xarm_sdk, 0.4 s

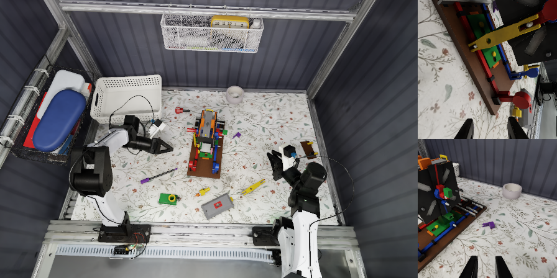R 270 -263 200, 84 48 -25, 49 -87 -1, 19. L 336 153 93, 4 -87 -49, -45 -45 77, 34. Camera -100 -15 981, 48 -1 -88, 2 -100 2
right.set_servo_cartesian([270.3, -263.3, 200.1, -177.8, -75.8, 27.2])
right.set_gripper_position(172)
left.set_servo_cartesian([336.0, 153.2, 93.4, 122.2, -24.1, -11.7])
left.set_gripper_position(318)

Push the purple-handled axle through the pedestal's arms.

right.set_servo_cartesian([270.4, -263.6, 200.1, -177.8, -75.7, 27.0])
right.set_gripper_position(161)
left.set_servo_cartesian([315.8, 172.3, 90.9, 126.1, -5.1, 0.8])
